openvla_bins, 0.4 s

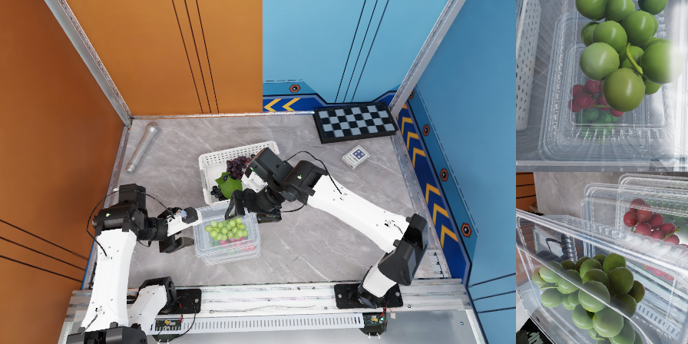R -40 124 774, -62 54 56, 75 21 62, 96. L -180 166 805, 69 20 69, 22 85 -47, 60. Camera 976, -1 -50 -86

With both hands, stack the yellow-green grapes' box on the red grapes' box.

128 128 128 128 127 127 248 129 128 128 129 128 128 155
